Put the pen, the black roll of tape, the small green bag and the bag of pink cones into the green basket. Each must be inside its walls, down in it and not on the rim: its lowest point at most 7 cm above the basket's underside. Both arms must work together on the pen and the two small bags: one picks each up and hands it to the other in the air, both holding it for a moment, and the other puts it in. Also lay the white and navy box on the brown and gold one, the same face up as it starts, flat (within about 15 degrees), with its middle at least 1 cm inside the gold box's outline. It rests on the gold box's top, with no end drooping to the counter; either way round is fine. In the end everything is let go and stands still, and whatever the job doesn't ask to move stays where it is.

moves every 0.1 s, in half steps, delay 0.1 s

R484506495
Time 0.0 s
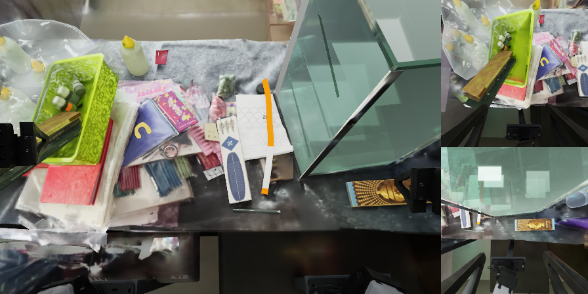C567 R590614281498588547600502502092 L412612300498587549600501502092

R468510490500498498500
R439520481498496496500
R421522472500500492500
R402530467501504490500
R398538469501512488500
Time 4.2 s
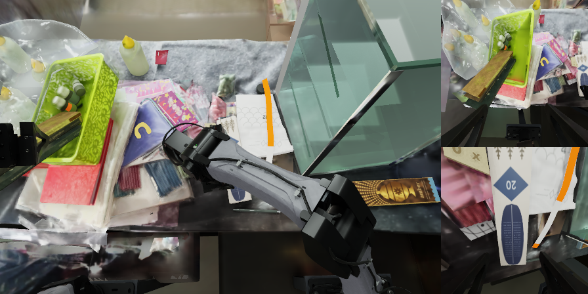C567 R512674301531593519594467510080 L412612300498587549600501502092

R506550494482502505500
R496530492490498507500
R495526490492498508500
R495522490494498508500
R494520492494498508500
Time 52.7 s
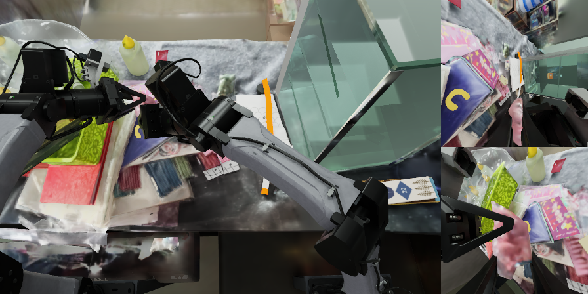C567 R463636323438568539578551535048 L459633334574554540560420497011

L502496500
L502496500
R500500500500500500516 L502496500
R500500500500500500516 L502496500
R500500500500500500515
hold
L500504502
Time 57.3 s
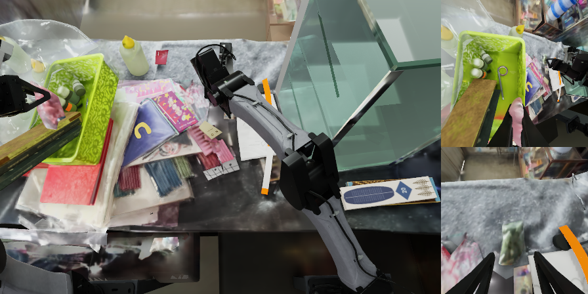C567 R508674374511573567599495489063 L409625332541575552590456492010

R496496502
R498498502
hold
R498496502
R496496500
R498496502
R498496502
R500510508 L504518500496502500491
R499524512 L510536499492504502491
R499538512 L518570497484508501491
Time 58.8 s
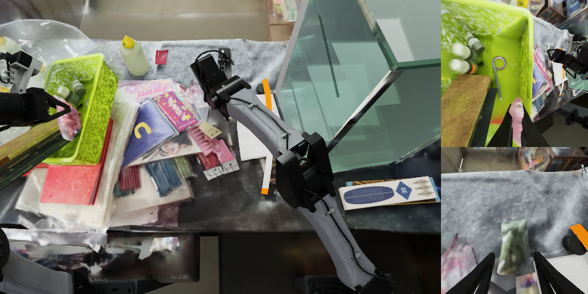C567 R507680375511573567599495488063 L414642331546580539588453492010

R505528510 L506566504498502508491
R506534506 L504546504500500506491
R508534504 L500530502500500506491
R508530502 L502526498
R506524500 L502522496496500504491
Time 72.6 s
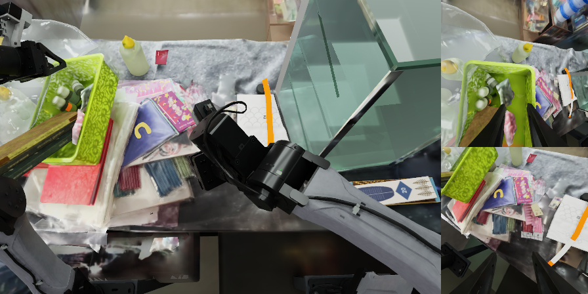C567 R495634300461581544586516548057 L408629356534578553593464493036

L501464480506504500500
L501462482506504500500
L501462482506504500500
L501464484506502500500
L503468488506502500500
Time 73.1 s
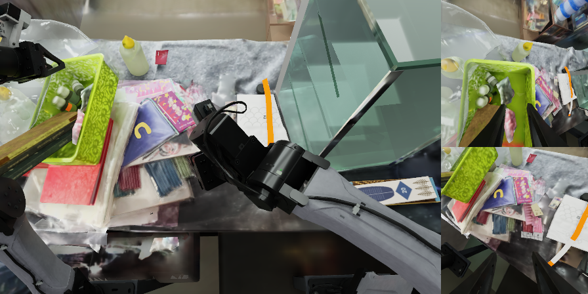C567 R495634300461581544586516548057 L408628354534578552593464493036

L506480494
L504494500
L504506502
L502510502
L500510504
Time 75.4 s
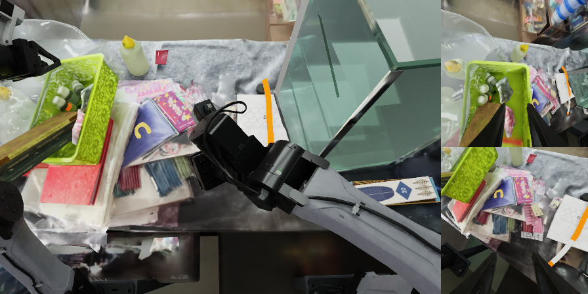C567 R495634300461581544586516548057 L408624353535577554593464491036

hold
hold
hold
hold
hold
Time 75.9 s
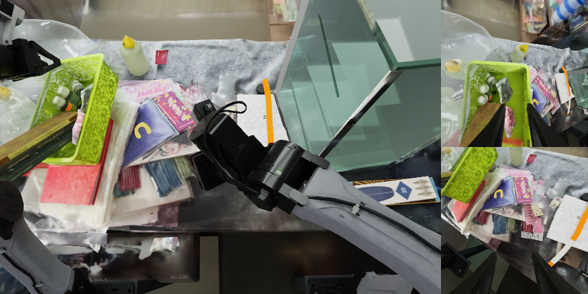C567 R495634300461581544586516548057 L408624353535577554593464491036

done
